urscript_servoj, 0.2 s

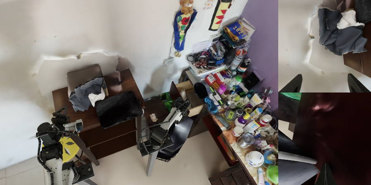R joints -57 193 98 52 8 -83, 249 -678 165, 28 -69 -67, 25 -62 74, 0. L joints -2 34 31 -14 24 97, 263 172 768, 86 -45 -26, -23 11 -97, 76. Camera -297 -27 1678, 50 -20 -84, -36 -93 0
servoj([-1.0019, 3.3735, 1.7181, 0.9088, 0.1367, -1.4439]) # right
rq_move(255) # right
servoj([-0.0369, 0.5856, 0.5409, -0.2419, 0.4249, 1.6881]) # left
rq_move(50) # left

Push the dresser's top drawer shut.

servoj([-1.0674, 3.3975, 1.9045, 0.8346, 0.0927, -1.5081]) # right
rq_move(47) # left
